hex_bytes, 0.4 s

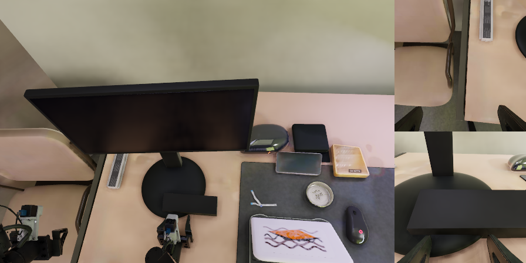R -155 962 217, 12 25 96, 99 -3 -12, 67. L -508 803 147, 0 80 60, 100 0 -1, 90. Camera 985, -8 86 50, 100 9 0

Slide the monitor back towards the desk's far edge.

70083A6F67C879778044380080080080080080006A
